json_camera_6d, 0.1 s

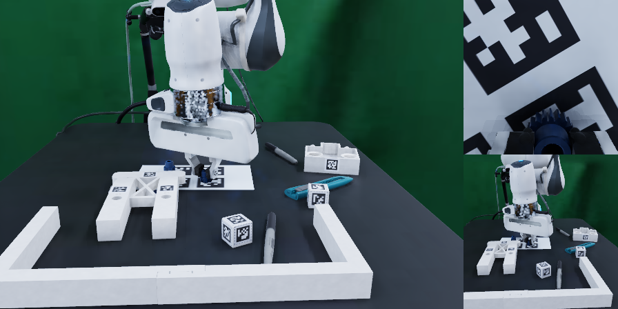R -47 27 770, 6 91 41, 87 15 -47, 14. Camera 279, 1 -95 -30
{"arm": {"position": [-0.047, 0.027, 0.770], "rotation": [0.489, -0.389, 0.781, 0.870, 0.153, -0.469], "gripper": 0.014}}

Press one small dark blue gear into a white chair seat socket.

{"arm": {"position": [-0.047, 0.023, 0.771], "rotation": [0.489, -0.390, 0.780, 0.870, 0.153, -0.469], "gripper": 0.009}}
